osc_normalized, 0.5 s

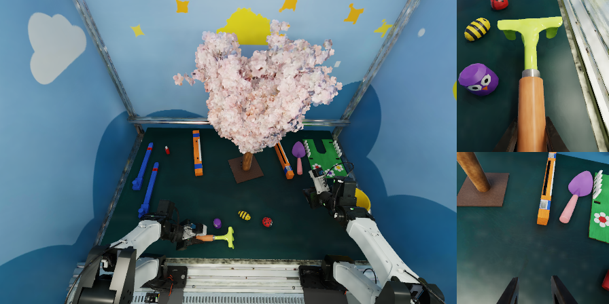R 294 -272 123, 72 25 -65, 33 -94 0, 33. L 127 160 31, 1 -81 -59, -100 0 -2, 22. Camera -126 62 870, 64 0 -77, 1 -100 1

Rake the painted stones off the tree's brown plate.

[0.000, 0.000, 0.000, 0.000, 0.000, 0.000, 0.26, -0.002, 0.001, -0.083, 0.003, 0.002, -0.003, 1.00]
